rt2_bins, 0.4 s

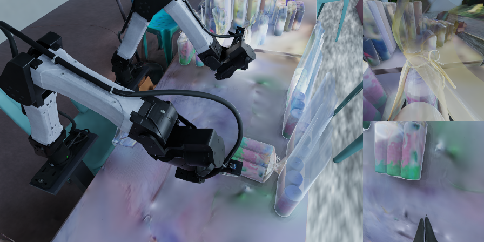R 453 -122 78, 30 41 -86, 5 -91 -41, 0. L 433 409 81, 11 97 -20, 99 -12 -1, 38. Camera 540 -419 606, -29 60 -75, 93 36 -8

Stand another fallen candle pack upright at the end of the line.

0 128 128 128 128 128 128 255 128 128 128 128 129 129 255
